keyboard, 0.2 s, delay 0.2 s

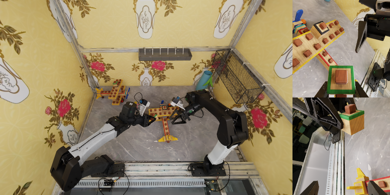R 149 651 369, -85 40 -34, -1 63 78, 63. L 27 647 381, 82 47 33, 56 -53 -64, 31. Camera 882, -1 76 65, 100 2 0

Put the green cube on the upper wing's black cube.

R> a4 f4 s2 i2 q2 j1 L> d1 f20 s12 e3 l1 x31
